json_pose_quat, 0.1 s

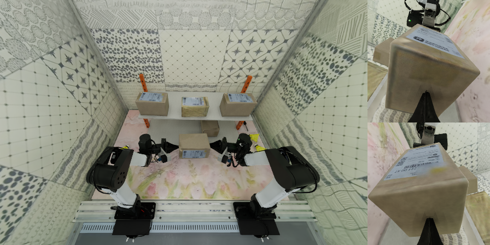R 303 -98 154, 16 99 -6, 33 0 94, 0. L 295 96 148, 12 -99 -5, -51 -1 -86, 0. Camera -36 57 783, 63 0 -77, 0 -100 0
{"right": {"position": [0.303, -0.098, 0.154], "rotation": [0.060, -0.178, -0.705, -0.683], "gripper": 0.000}, "left": {"position": [0.295, 0.096, 0.148], "rotation": [0.139, 0.231, -0.688, 0.673], "gripper": 0.000}}

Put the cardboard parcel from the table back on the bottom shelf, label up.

{"right": {"position": [0.297, -0.083, 0.156], "rotation": [0.096, -0.176, -0.702, -0.683]}, "left": {"position": [0.292, 0.091, 0.151], "rotation": [0.178, 0.245, -0.683, 0.665]}}
